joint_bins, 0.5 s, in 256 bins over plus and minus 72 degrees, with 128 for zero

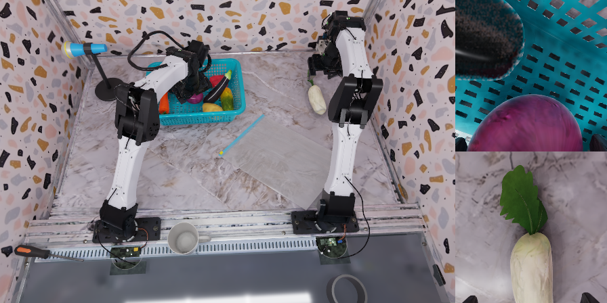R joints -7 142 143 -82 0 -7, 508 -366 104, 17 -1 -99, 1 -100 1, 66. L joints -25 140 124 -59 -9 -53, 496 107 38, 29 3 -96, 49 -87 12, 88. Camera -187 8 842, 47 -2 -88, -4 -100 0

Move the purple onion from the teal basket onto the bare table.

128 129 129 128 127 128 190 128 128 127 129 128 128 253
